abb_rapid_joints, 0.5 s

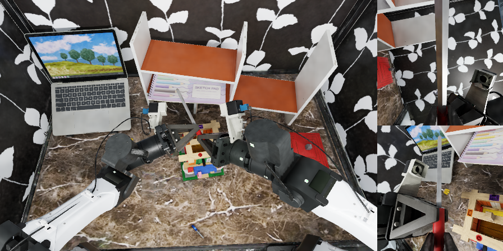R joints 46 71 65 -20 -4 38, 272 -8 305, 58 69 -44, 40 -71 -58, 12. L joints -30 81 39 51 39 -86, 298 13 305, 36 -92 14, -21 7 98, 13. Camera 22 40 818, 49 -2 -87, -3 -100 1
T_ROB_R: MoveAbsJ [45.7,70.6,65.2,-20.2,-4.4,38.1], vmax, fine, tool0;
T_ROB_R: g_MoveTo 12.3;
T_ROB_L: MoveAbsJ [-30.5,81.2,39.1,51.4,38.8,-85.9], vmax, fine, tool0;
T_ROB_L: g_MoveTo 13.0;

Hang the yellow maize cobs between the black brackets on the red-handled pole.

T_ROB_R: MoveAbsJ [45.6,70.6,65.4,-20.3,-4.7,37.9], vmax, fine, tool0;
T_ROB_R: g_MoveTo 0.0;
T_ROB_L: MoveAbsJ [-30.5,80.7,39.2,50.2,38.3,-85.2], vmax, fine, tool0;
T_ROB_L: g_MoveTo 27.0;
